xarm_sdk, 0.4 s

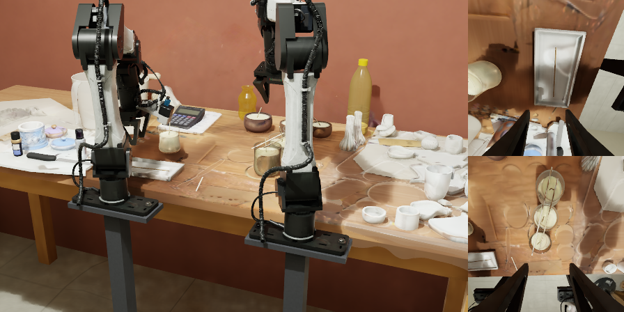R 322 -75 206, 23 -2 -97, -5 -100 1, 60. L 222 285 91, 4 -10 -99, -99 -11 -3, 52. Camera -957 -442 602, 86 33 -38, 36 -93 0
right.set_servo_cartesian([321.8, -75.4, 205.7, 179.6, -13.2, -2.6])
right.set_gripper_position(540)
left.set_servo_cartesian([222.2, 285.2, 90.9, -178.2, -5.7, -83.8])
left.set_gripper_position(470)

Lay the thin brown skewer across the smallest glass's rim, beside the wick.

right.set_servo_cartesian([322.7, -75.1, 203.7, 179.6, -12.9, -2.8])
right.set_gripper_position(538)
left.set_servo_cartesian([213.9, 282.2, 85.6, -180.7, -5.4, -84.8])
left.set_gripper_position(466)
